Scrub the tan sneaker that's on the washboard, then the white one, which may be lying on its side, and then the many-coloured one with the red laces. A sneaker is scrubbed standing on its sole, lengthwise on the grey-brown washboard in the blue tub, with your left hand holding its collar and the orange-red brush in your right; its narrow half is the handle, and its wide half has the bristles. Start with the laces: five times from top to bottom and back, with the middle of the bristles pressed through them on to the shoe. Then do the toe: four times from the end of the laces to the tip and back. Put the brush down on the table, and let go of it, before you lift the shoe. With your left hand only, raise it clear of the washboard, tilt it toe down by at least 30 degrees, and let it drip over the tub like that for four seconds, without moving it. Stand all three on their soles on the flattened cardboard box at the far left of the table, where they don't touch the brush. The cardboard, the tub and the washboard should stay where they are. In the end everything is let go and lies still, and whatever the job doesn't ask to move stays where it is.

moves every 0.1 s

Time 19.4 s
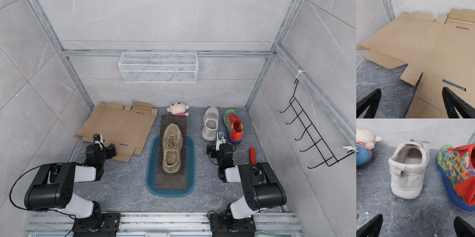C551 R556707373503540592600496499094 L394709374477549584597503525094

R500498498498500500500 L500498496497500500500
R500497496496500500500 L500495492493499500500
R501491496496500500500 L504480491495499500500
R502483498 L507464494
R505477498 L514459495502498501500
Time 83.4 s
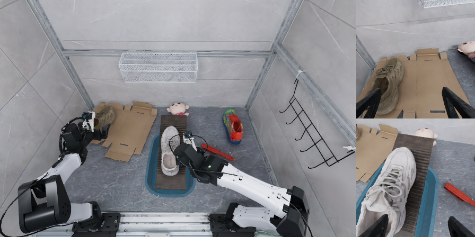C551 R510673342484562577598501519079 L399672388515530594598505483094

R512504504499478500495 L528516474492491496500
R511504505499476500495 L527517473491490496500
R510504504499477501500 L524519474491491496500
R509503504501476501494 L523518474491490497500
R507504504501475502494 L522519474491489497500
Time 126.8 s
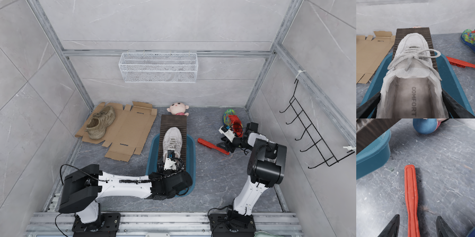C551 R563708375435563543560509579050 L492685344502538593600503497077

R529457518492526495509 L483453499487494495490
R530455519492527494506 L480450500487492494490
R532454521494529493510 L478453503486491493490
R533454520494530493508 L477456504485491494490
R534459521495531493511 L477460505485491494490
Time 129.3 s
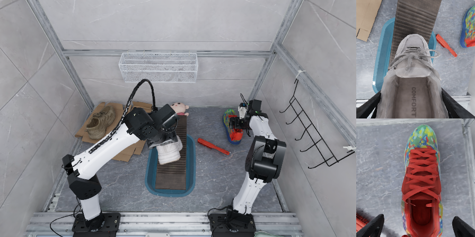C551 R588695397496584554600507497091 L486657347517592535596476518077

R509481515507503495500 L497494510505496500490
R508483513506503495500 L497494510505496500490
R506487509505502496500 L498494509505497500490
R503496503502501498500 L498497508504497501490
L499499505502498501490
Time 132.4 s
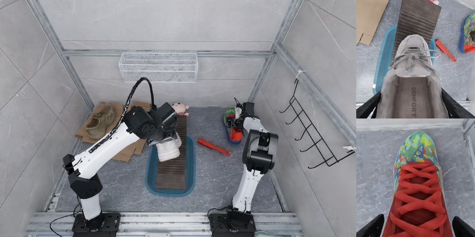C551 R590707409502580559600502495091 L485655350515591539595476520077

R502507503
R501507502
R501507502
R501507502
R501505501
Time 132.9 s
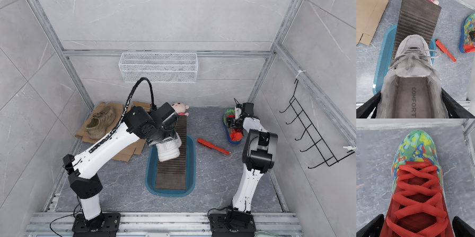C551 R590709409502581559600502494091 L485655350515591539595476520077

hold
hold
hold
hold
hold
R499499500499500500460
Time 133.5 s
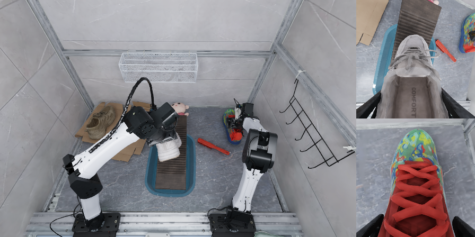C551 R590709410503581559600502494082 L485655350515591539595476520077

R499499500499500500460
R499499500499500500460
R501499500499500500460
R500499500499500500460
R501499500499500500460
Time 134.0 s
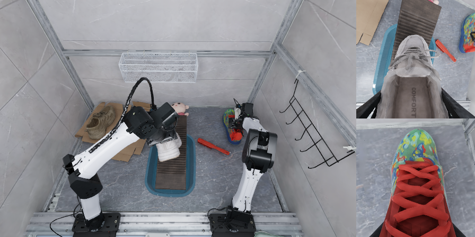C551 R590709410502581559600502494062 L485655350515591539595476520077

R500493497498500500490
R499488494497500501490
R499477493496500501490
R499467493
R499456496
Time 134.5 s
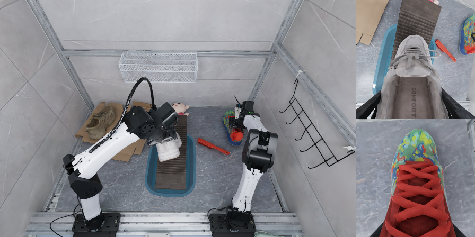C551 R589707407501586552600503493062 L485655350515591539595476520077

R500447501503500499490
R502434511509500498490
R504426517513499497490
R503436516513499498490
R502451512512499498490
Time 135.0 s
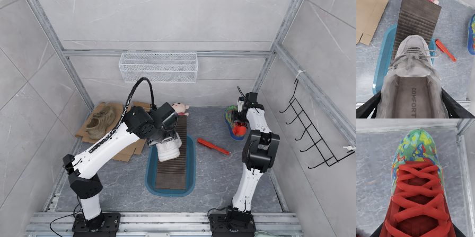C551 R590695408502586552600502493062 L485655350515591539595476520077

R500465507510499498490
R500470506509499499490
R501469508510499498490
R501468509511499498490
R501469509511499498490
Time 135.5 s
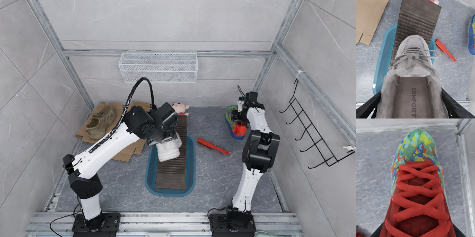C551 R590695408502586551600502493062 L485655350515591539595476520077

R501470509510499498490
R501475508509499499490
R500486506506499499490
R500497504
R499504502
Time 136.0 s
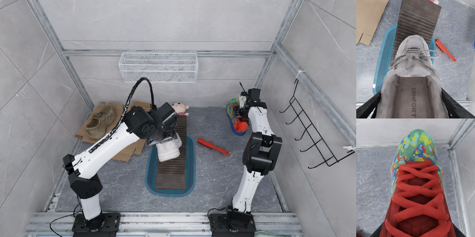C551 R590686410503580559600501493062 L485655350515591539595476520077

R500506500
R500506499
R500506499
R499506499
R500506499
R500506499
R500506499
R500505500
R500504500
R500504500
R500504500
R500504500
R500503500
R500503500
R500503500
R500503500
R500503500
R500503500
R500503500
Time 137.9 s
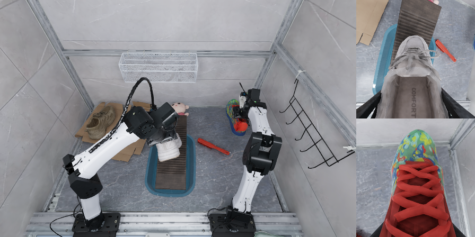C551 R590686410503581559600501494062 L485655350515591539595476520077

R500503500
hold
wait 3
R496494497500501500490 L498496505507498500490
R492488494 L495492510515496500490
R482482488502502500490 L488490512521495501490
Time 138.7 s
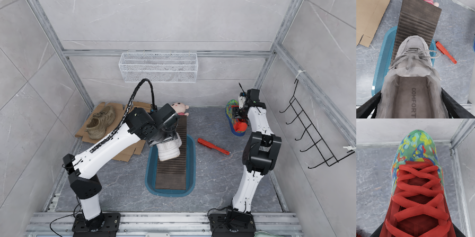C551 R589687410503581558600501494062 L485657351514590541595476520077

R473476482503502500490 L479484512526495501490
R467470476504503500490 L474479513528497500490
R466458477508503500490 L471478516528499499490
R468453477510504499490 L470483521526501500490
R471455477510504499490 L471490525523503501490
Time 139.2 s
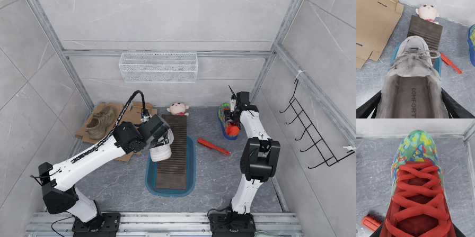C551 R574684401501582557600502496062 L475659353511579560596475515077

R472461478509505499490 L470493530521503502490
R472466479508505499490 L471494531520504502490
R472468478507505499490 L473492531519505502490
R473468478508505499490 L474491530519506501490
R474467477508506499490 L476490529518507500490
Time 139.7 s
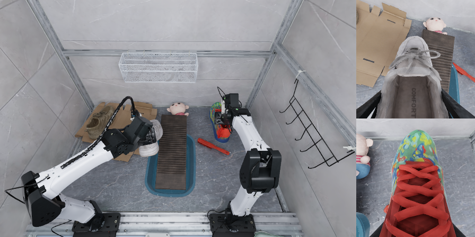C551 R560678394500580560600502497062 L462664362508573568598480510077

R475467476508506499490 L479490528518508499490
R475467476508506499490 L481490527518509499490
R475470475507506499490 L482489528518509498490
R476474474506507499490 L483487528519509498490
R477478474506507499490 L483485529520509498490
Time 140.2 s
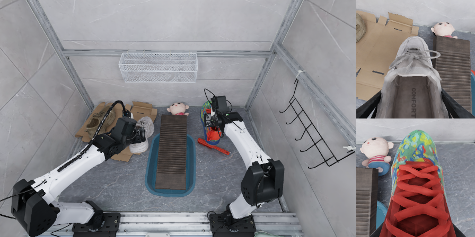C551 R543671385500575566600502498062 L447671371508568573599485503077

R477482473506508499490 L484484529521510498490
R478484474507508499490 L484482530521510498490
R478487474507508499490 L484480530522510498490
R479488476508508499490 L485478530523511498490
R481490477508509499490 L485477531524511498490
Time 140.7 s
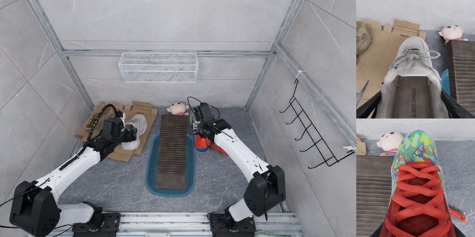C551 R529671376499574567600502500062 L436677378510563577599487498077

R481491479509509500490 L485478531524511499490
R481491480510509500490 L486479532524511500490
R481490481510510500490 L486481533524512501490
R481488482511510500490 L485483533523512501490
R481488483511510500490 L485483532524512502490
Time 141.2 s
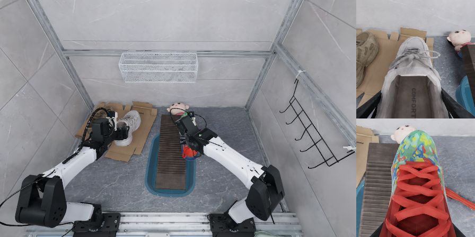C551 R512674365498572570600502501062 L423683388513555582599489492077

R482492483510510500490 L486480532524512502490
R483495484510510499490 L486478532525512502490
R482499485509510498490 L486478531525512503490
R482503485508510497490 L485478530526512503490
R483504487508509497490 L486481526524511503490
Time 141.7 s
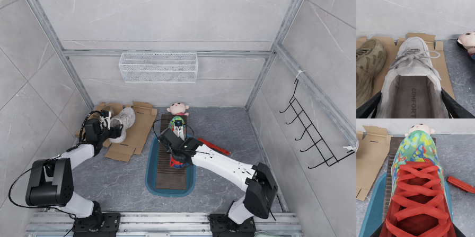C551 R499675356496568573600504502062 L412688396515549586599491487077

R487500491508508497490 L489482523522511503490
R492495495509508497490 L493480519520510503490
R501489501509509497490 L501474514519510503490
R505490504509509497490 L504473512519509503490
R507491506509508497490 L506472511518508502490
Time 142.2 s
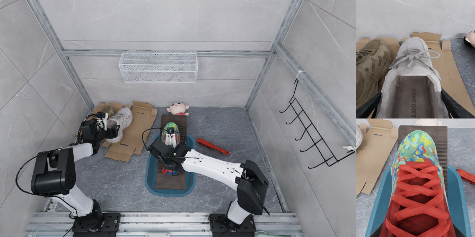C551 R491681351496568573600504502062 L405694400517546587599493485077

R508492507509507496490 L505476510517508502490
R508494506508506496490 L504479508515507502490
R508497505508506495490 L503481507515506502490
R510499504507506495490 L504480507515506502490
R510502504507506494490 L504480506514506502490
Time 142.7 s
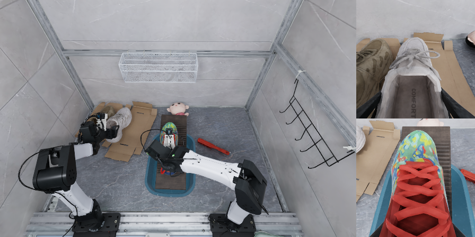C551 R489682350495567574600505502062 L403697402517544588599493484077

R511502504507506494490 L504481506514507502490
R512500505507506494490 L505479505514507502490
R513496505507507494490 L507477505514507502490
R513494506507507494490 L509475505514507502490
R513493506507507494490 L510474505514507502490
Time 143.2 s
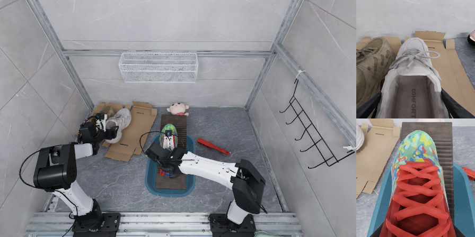C551 R488684350496567574600505502062 L402698402517545588599493484077

R513492506507506494490 L509474505514507502490
R514491506507506495490 L509474505514507501490
R513491506507506495490 L508475505513506501490
R512492505506505495490 L506476506512504501490
R510494503505504496490 L503479506511502502490
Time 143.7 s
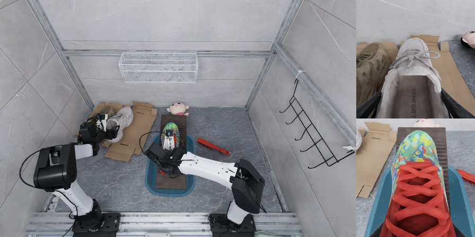C551 R490684351499565576600503498062 L405696402522540589598493479077

R507495502503502497490 L500482505509501502490
R504497501 L500486504507500501490
R503498500 L499490503504500501490
R501498500 L499495501
L499498500
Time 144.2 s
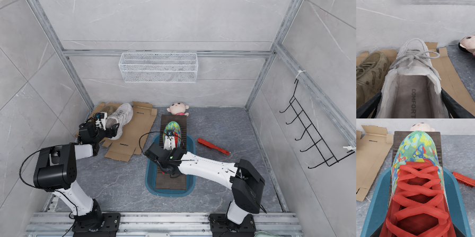C551 R491683352503563578600500496062 L405692403523533591597496477077

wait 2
L497504502499498501490
L495509504498497501490
R498502502501500502490 L492517506497496502490
R497506503501500503490 L490525509496495502490
R497512504501500503490 L490530510495495502490
R499518504 L491530509496496502490
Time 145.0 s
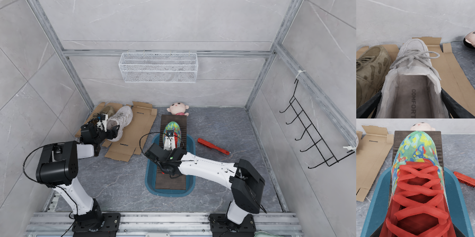C551 R491684352502562578600501496062 L404699404520538590598496480077

R499518502 L493522508498497502490
R498517502 L495514508500498502490
R498513502500499501490 L495508507
R498511502 L496507506
R498509502499500501534 L496506505500498501519
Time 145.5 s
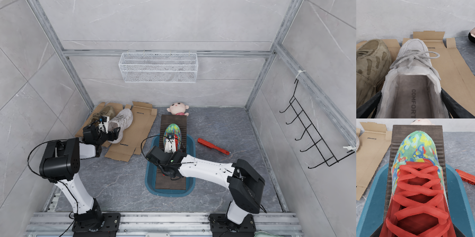C551 R492688351502562579600501497063 L403703405519538590598497480077

R498508502499500500534 L496506504499498501519
R498508502499500500529 L496507503499498500517
R499511499497499500500 L497520498493498499500
R499513497495498499500 L498531494488498498500
R499514497495498499500 L499537492485498497500
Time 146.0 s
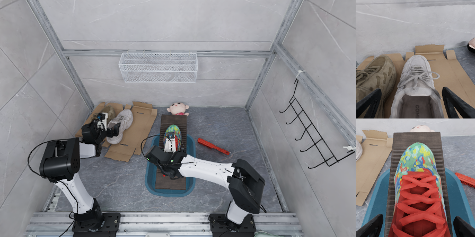C551 R491686353502558581600503495094 L402695408519527595598502480094

R499515496494498499500 L499538492484498497500
R503509489494499497500 L498528483482498497500
R508502482494500495500 L498516474480499496500
R508490474495500495500 L498495469483498497500
R506476469496500496500 L499475466489498498500
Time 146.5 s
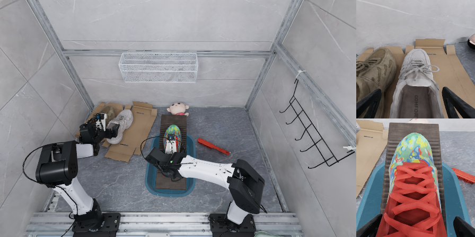C551 R493688349505563578600498496094 L401693404517534592598499482094

R501461469498497500500 L505473464491498498500
R501454472500494501500 L508483463489497498500
R513460483501489501495 L513493463487496497500
R521468492501485501495 L518496464488496497500
R519481496500486499500 L518506471488497497500
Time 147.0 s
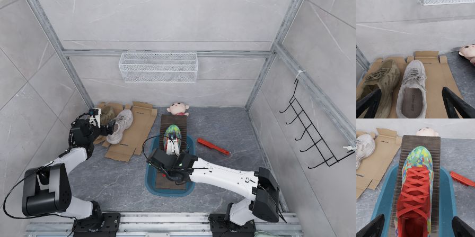C551 R495672341493561579600503507089 L404673395515530594599502484094

R521493504500484498494 L522508472489497497500
R520502509499482498494 L524510471489496497500
R517506508499484497500 L521512474489496497500
R516500509500481500494 L522508472491496498500
R514497510500478501495 L522508472491494498500
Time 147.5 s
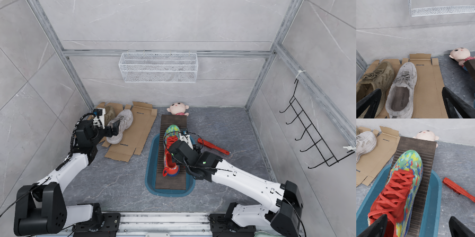C551 R507671345484562576598501520081 L414667388514529595599501485094

R511501507500480501500 L519514474490495498500
R512498508501479501494 L521513473490494498500
R511498508501476501494 L521515472490493499500
R507500506500479501500 L516519475490494499500
R510498507501478502495 L518519472491494500500
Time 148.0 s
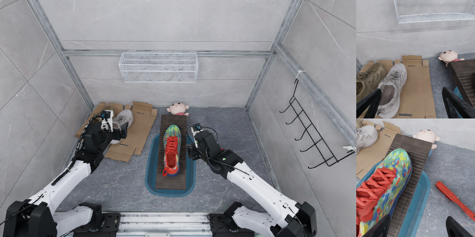C551 R520672350473564572594501534073 L426661381514527595599500486094

R510498507502475503495 L518520471492492500500
R506498505502478503500 L516522475491493500500
R509496506503478503494 L518521474492493500500
R507495506503475503494 L516522474492491501500
R506495506503478503500 L512524476492492502500
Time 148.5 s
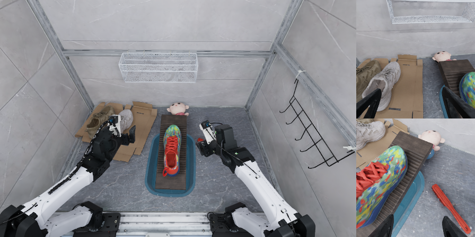C551 R532673354462564567587502548065 L438660373512526596599498488094

R509496508503478503495 L514523474493493502500
R508495508503476503495 L513523473493491503500
R506492507504479503500 L512523476493492503500
R509494508504480503494 L514523475494493504500
R509498508504478503494 L512522475494491504500
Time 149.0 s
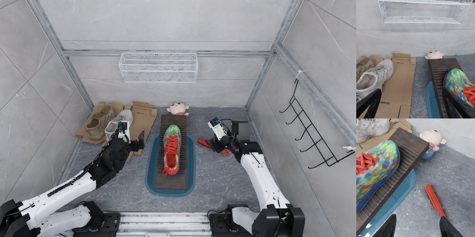C551 R541674359452564560579501561056 L448660364511525596599496490094

R505498506503481504500 L510523478494492505500
R508505507503483503500 L514524477494493505500
R506509505504482503500 L514521477495492505500
R504506505504484504500 L511518480495492506500
R506512506503486504494 L515515479496493506500
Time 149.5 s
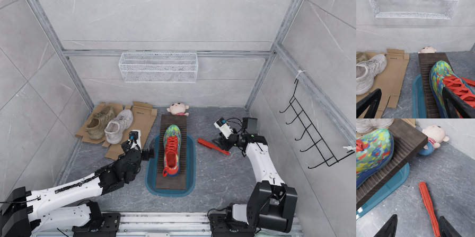C551 R550681363445564554571501571054 L460663356510526596599495491094

R504515506503486504494 L515512479497492505500
R501512505503487504500 L512512481498493505500
R503516505503488504500 L514515479498493506500
R504517506504487505500 L514517478498492507500
R502513506504489505500 L511515481498493507500
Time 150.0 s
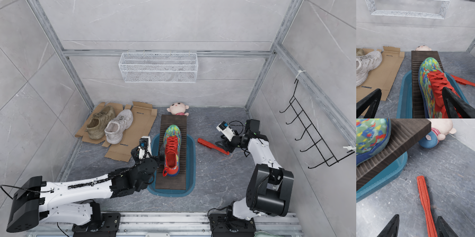C551 R556691365441565548564501577050 L472665348509525596599493493094

R503517506504489505494 L512517479499493508500
R503518507504488505494 L511518479500492508500
R502514506504489505500 L509516482500493509500
R503517507503490505500 L511518482500495509500
R502514506503491506500 L507517485500494509500
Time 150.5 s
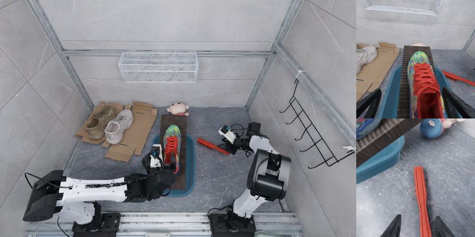C551 R561700367438565543558501582044 L482668342507526596600491495094

R502513507503492506500 L509517485501495509500
R499508504502493507500 L502515488501496510500
R495507502502494507500 L496515491501496511500
R493505502502495507500 L495514494501496511500
R493507502501496507500 L498514494502496512500
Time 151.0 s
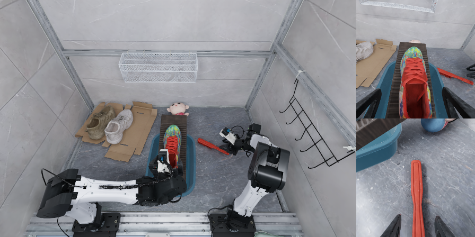C551 R564707369436565541553500585044 L489671338506526596599489497094

R493507502500496507500 L497514494502497512500
R493506501500496508500 L495513495502497512500
R493505501500497508500 L494511495502497512500
R493503501500497508500 L495510496502497511500
R493503501500497507500 L495510495502497512500
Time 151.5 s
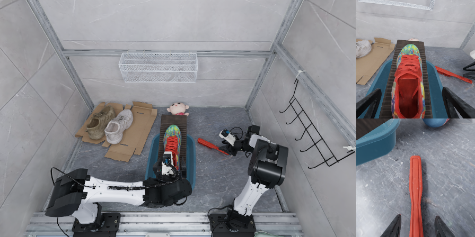C551 R564712370435565539552500586044 L493674337506526597599489497094

R493502500500497507500 L493510495502497512500
R493500500500498508500 L490509496502497513500
R493497499500498508500 L488507496502497513500
R492496499500498508500 L487506497502498513500
R491496498499498508500 L487506497502498513500
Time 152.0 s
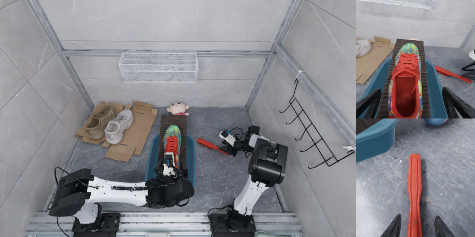C551 R565713371434564539551500586044 L494675336505525597599489498094

R491496498499498508500 L487506497502498513500
R492496498499498507500 L488507497501498512500
R494497498499499505500 L489508498500499511500
R495497498499499504500 L491507499500499509500
R497499498 L494504499500499506500
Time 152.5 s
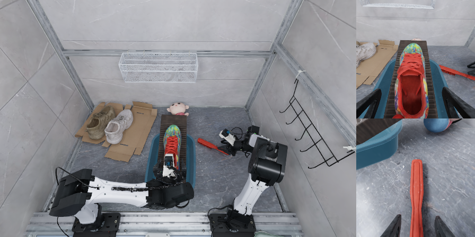C551 R563712371430560538550502587044 L491675336501524597600497499094

R499500498 L496503499500500504500
L498503500
hold
hold
hold
R500510504500501498500 L503508506499501499500
